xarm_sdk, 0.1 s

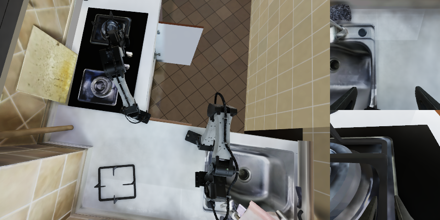R -473 -521 26, -80 -22 -55, -26 97 -1, 25. L 201 285 214, 47 14 -87, 27 -96 0, 83. Camera 53 3 1070, -14 -6 -99, -38 92 0
right.set_servo_cartesian([-473.2, -520.9, 26.1, -178.9, -56.4, -166.1])
right.set_gripper_position(227)
left.set_servo_cartesian([201.3, 284.7, 214.5, -179.8, -29.4, 15.6])
left.set_gripper_position(751)

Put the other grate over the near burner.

right.set_servo_cartesian([-444.6, -514.6, 87.8, -180.2, -58.7, -165.3])
right.set_gripper_position(226)
left.set_servo_cartesian([201.2, 284.7, 214.4, -179.8, -29.3, 15.6])
left.set_gripper_position(759)
